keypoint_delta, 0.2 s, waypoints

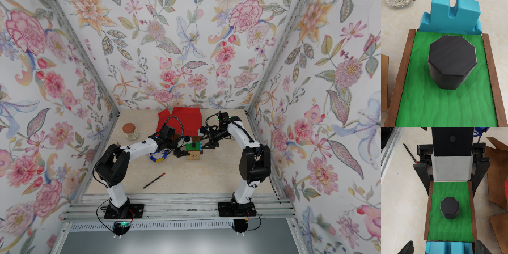R 70 703 440, -78 62 -9, -9 4 100, 60. L -15 777 441, 81 58 6, 8 -1 -100, 67. Camera 881, 0 78 63, 100 0 0

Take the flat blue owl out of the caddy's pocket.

R500514498499502502501497511 L500502501499501505500503491
